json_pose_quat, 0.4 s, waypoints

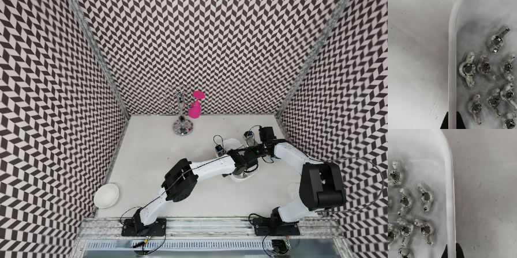R 348 -226 90, 34 34 -88, 41 -89 -19, 4. L 278 -92 93, 50 8 -86, 44 -88 17, 4. Camera -114 67 885, 63 0 -78, 0 -100 -1
{"right": {"position": [0.348, -0.226, 0.090], "rotation": [0.139, -0.950, -0.188, -0.207], "gripper": 0.004}, "left": {"position": [0.278, -0.092, 0.093], "rotation": [0.025, 0.934, 0.243, 0.262], "gripper": 0.004}}

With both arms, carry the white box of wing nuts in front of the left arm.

{"right": {"position": [0.347, -0.223, 0.111], "rotation": [0.145, -0.946, -0.189, -0.221], "gripper": 0.000}, "left": {"position": [0.279, -0.089, 0.113], "rotation": [0.030, 0.931, 0.241, 0.272], "gripper": 0.000}}
